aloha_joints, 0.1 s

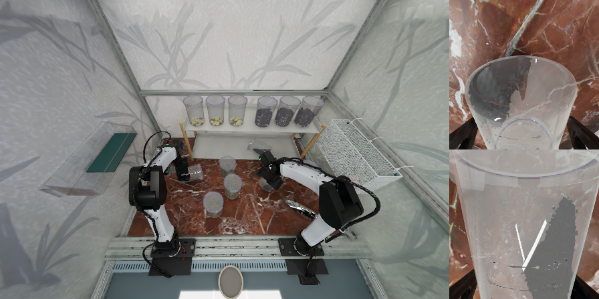R joints 22 100 66 -48 11 67, 321 -201 57, 19 -10 -98, -70 -71 -7, 92. L joints 2 111 83 -59 7 -103, 372 294 66, 5 -11 -99, 97 26 2, 93. Camera -53 61 802, 64 0 -77, -1 -100 0
[0.028, 1.929, 1.440, -1.024, 0.117, -1.799, 0.99, 0.391, 1.737, 1.151, -0.841, 0.183, 1.164, 0.99]

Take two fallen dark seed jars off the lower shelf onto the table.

[0.028, 1.940, 1.440, -1.025, 0.112, -1.798, 1.00, 0.387, 1.733, 1.148, -0.894, 0.191, 1.171, 1.00]
